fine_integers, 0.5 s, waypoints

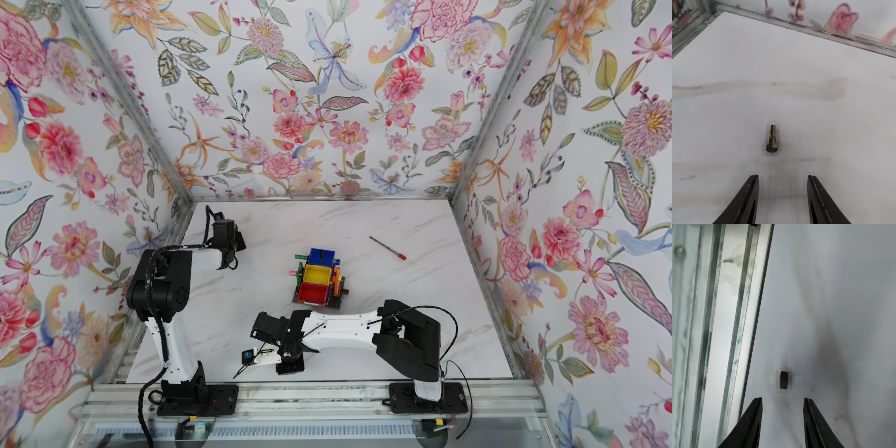R 85 79 54, -6 27 -96, 98 20 0, 31. L 511 326 48, 74 25 -62, 35 -93 4, 37. Camera -120 -61 901, 64 0 -77, -1 -100 0
8472,7925,5446,-18458,-22547,-2512,3110,51078,32616,4820,-26797,-5211,-13021,3677

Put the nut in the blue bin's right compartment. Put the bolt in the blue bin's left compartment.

8436,7677,4891,-18519,-22696,-2374,3110,51507,33811,4748,-26079,-5101,-13145,3746
